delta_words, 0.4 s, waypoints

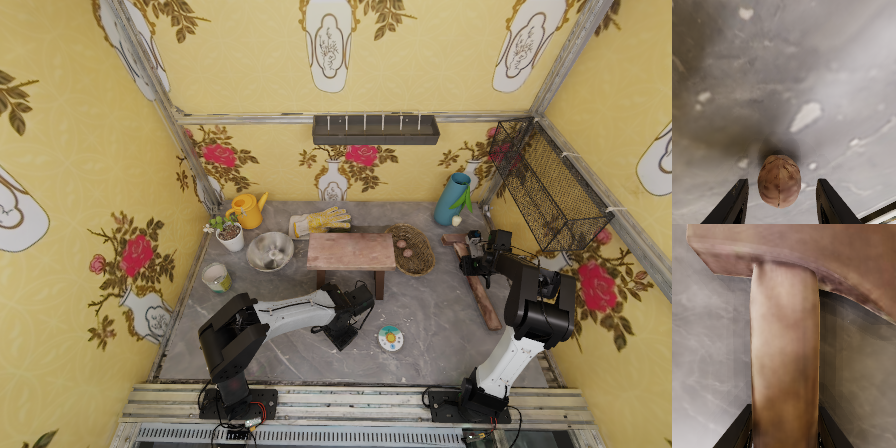R 452 873 513, -3 87 48, 100 0 5, 38. L -12 856 265, 1 100 0, 67 0 -74, 45. Camera 890, -2 77 63, 100 2 0

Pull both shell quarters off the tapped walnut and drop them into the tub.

R right 1 up 4 away 2 cw 1 close 10 L left 4 down 4 tipaway 0 close 1
